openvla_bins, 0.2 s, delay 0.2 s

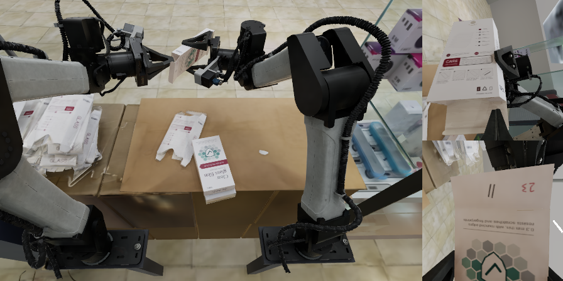R -67 -240 604, -99 -12 9, 0 -60 -80, 77. L -108 -204 539, 90 -24 37, 27 -37 -89, 0. Camera 555, 2 -58 -82

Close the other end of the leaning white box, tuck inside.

128 128 129 128 128 128 202 128 128 128 128 128 128 1
